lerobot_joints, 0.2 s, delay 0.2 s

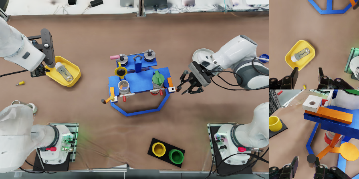R joints 105 -76 -84 -158 -50 131 -49, 238 -206 206, -31 57 -76, 87 49 1, 36. L joints -86 -67 28 -142 40 77 12, 277 415 417, 22 13 -97, -96 -17 -24, 41. Camera -14 30 934, 33 2 -94, 0 -100 -2
{"right_j1.pos": 105.5, "right_j2.pos": -75.9, "right_j3.pos": -83.8, "right_j4.pos": -158.2, "right_j5.pos": -49.7, "right_j6.pos": 130.6, "right_j7.pos": -49.3, "right_grip.pos": 42, "left_j1.pos": -86.3, "left_j2.pos": -67.2, "left_j3.pos": 28.3, "left_j4.pos": -141.9, "left_j5.pos": 40.4, "left_j6.pos": 76.6, "left_j7.pos": 11.5, "left_grip.pos": 49}

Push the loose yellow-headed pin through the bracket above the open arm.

{"right_j1.pos": 105.0, "right_j2.pos": -75.7, "right_j3.pos": -83.6, "right_j4.pos": -160.3, "right_j5.pos": -50.3, "right_j6.pos": 131.7, "right_j7.pos": -48.1, "right_grip.pos": 43, "left_j1.pos": -82.5, "left_j2.pos": -74.4, "left_j3.pos": 33.1, "left_j4.pos": -146.1, "left_j5.pos": 47.0, "left_j6.pos": 74.0, "left_j7.pos": 20.4, "left_grip.pos": 50}
